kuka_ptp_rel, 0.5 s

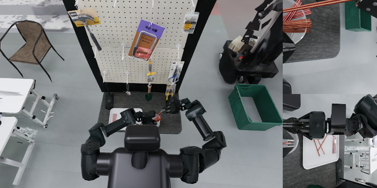R joints -30 -45 39 -84 -20 10 70, 475 -161 218, 1 82 -58, 100 0 1, 3. L joints -39 17 -69 -76 15 25 -41, 421 -102 94, -1 -71 -71, -100 2 -1, 3. Camera -160 -28 1394, 56 3 -83, 3 -100 -2

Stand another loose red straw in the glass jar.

R: PTP_REL {A1 0.74, A2 6.76, A3 2.63, A4 12.25, A5 4.59, A6 -9.17, A7 -1.48}
R: GRIP(0.0)
L: PTP_REL {A1 0.04, A2 -0.03, A3 0.01, A4 -0.07, A5 -0.08, A6 -0.06, A7 0.02}
L: GRIP(0.0)
